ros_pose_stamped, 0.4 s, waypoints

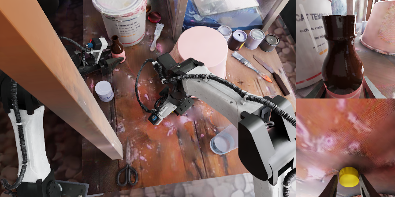R 326 -43 18, 1 0 -100, 64 77 0, 36. L 514 192 44, 60 -80 -9, -80 -60 -1, 54. Camera 51 18 718, 39 5 -92, 12 -99 0
right_pose: {position: {x: 0.3260, y: -0.0432, z: 0.0175}, orientation: {x: 0.342, y: 0.940, z: -0.001, w: 0.004}}
right_gripper: {position: 0.0356}
left_pose: {position: {x: 0.5135, y: 0.1917, z: 0.0436}, orientation: {x: 0.658, y: -0.335, z: 0.606, w: 0.298}}
left_gripper: {position: 0.0542}

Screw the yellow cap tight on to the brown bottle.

right_pose: {position: {x: 0.3259, y: -0.0433, z: 0.0175}, orientation: {x: 0.342, y: 0.940, z: -0.002, w: 0.003}}
right_gripper: {position: 0.0039}
left_pose: {position: {x: 0.5181, y: 0.1942, z: 0.0350}, orientation: {x: 0.671, y: -0.326, z: 0.597, w: 0.295}}
left_gripper: {position: 0.0129}
